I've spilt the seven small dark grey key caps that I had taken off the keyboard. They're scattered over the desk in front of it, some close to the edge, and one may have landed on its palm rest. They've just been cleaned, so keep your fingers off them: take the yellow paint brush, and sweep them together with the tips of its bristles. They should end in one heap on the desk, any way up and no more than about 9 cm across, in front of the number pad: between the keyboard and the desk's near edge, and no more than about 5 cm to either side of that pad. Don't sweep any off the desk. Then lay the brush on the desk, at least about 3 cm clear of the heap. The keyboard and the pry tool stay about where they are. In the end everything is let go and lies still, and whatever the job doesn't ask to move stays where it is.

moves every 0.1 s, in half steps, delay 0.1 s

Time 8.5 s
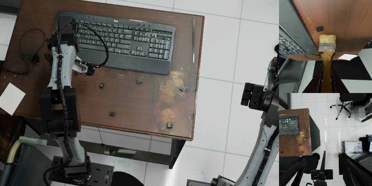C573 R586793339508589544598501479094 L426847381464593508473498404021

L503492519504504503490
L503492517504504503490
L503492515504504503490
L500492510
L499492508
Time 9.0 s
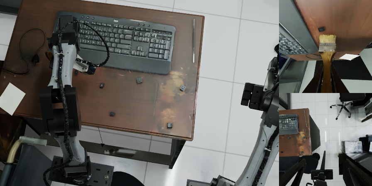C573 R586793339508589544598501479094 L426847383463593510471499404021

L497494506
L498496502
hold
hold
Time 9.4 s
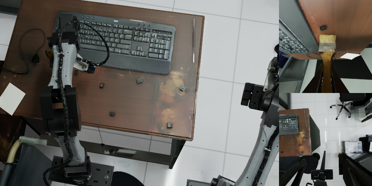C573 R586794339508589544598501479094 L426846383463592511471499404021

hold
L510502500
L518504499
L543506498500510500490
L562508495500518500490
L575510479498522502490
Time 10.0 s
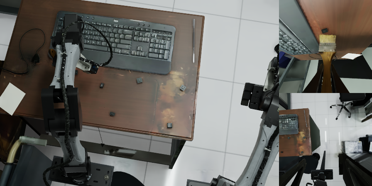C573 R586794339508589544598501479094 L430846384463592512467499406021

L578508464494524501490
L578502452492514500490
L579502446490506498490
L577504437490496498490
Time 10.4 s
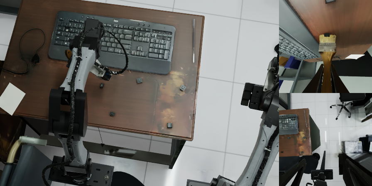C573 R586794339508589544598501479094 L443846383461591517454496411021

L574504430488488498490
L567504425489462496490
L561502426490440498490
L564502443493434497490
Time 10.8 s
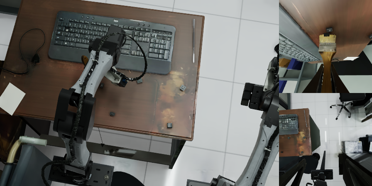C573 R586794339508589544598501479094 L457846375460591512460494409021

L569502460496434497490
L573502467498450498490
L577502472498466500490
L577500472496476499490
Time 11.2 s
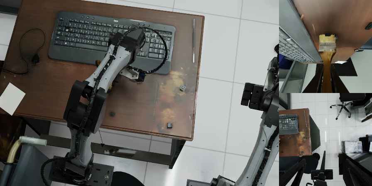C573 R586794339508589544598501479094 L470846374459591506480497402021

L576500476494482501490
L574500475494484501490
L572502475491486502490
L570502474491488504490
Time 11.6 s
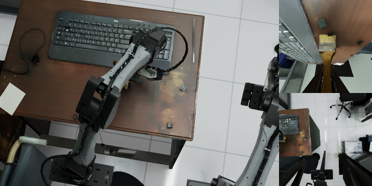C573 R586794339508589544598501479094 L485846375459591506482499402021

L570502476491488504490
L558502482494488501490
L547504486496488499490
L527484489504488491490
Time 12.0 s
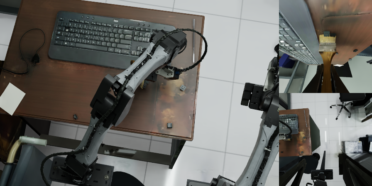C573 R586794339508589544598501479094 L498847375460591507483500401021

L514464492509490483490
L531446486509488471490
L556428484512488459490
L606428479508486447490
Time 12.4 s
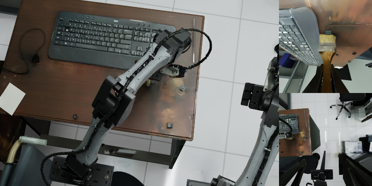C573 R586794339508589544598501479094 L502843375467594510486506401021

L646434479506486436490
L666476472495486440490
L665524464481486450490
L633558466476486467490
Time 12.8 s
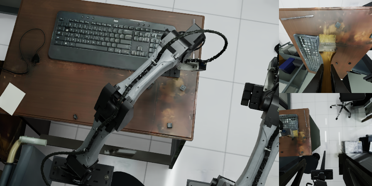C573 R586794339508589544598501479094 L526834374496599516491515402021

L600564468475486479490
L544552472479486492490
L508542479484488501490
L491538482485490505490
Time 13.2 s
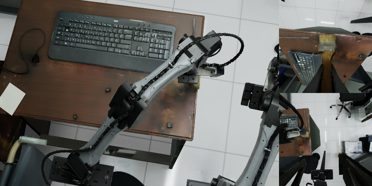C573 R586794339508589544598501479094 L537844371500600507494507400021

L487544481484492509490
L489538482486492508490
L489530484487494506490
L490518486489494502490
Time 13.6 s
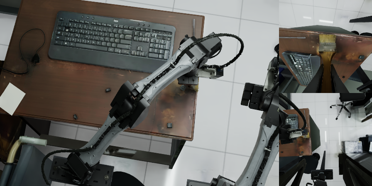C573 R586794339508589544598501479094 L536847370497600505495504400021

L492514486491494502490
L492514486491494502490
L494512489492494500490
L496510489492494500490
